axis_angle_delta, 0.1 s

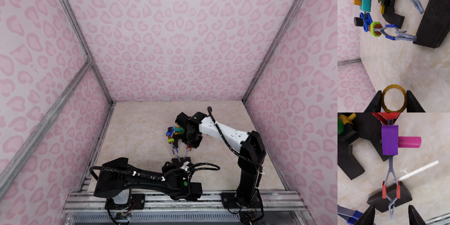R 264 -53 126, 6 -1 -100, -49 -87 -2, 43. L 134 75 139, 78 18 -61, -55 -28 -79, 33. Camera -133 67 872, 66 0 -75, -1 -100 -1

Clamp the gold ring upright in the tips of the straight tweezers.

right rotation: -0.05 -0.93 -0.36 0.1; gripper: 4.3
left position: -0.9 -2.8 -0.5; rotation: 0.74 0.01 -0.67 14.8; gripper: 0.0
